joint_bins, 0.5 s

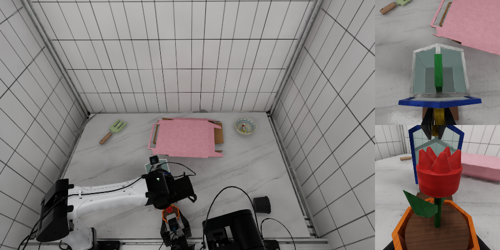R joints 100 111 28 42 77 37, 111 7 70, 93 33 -15, 34 -94 5, 62. L joints -70 95 75 -65 -45 -86, 216 53 169, 67 22 -71, 30 -95 0, 11. Camera -130 -64 898, 66 1 -75, 0 -100 -1

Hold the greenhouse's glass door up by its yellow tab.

128 128 128 128 128 128 59 127 128 163 92 128 127 14
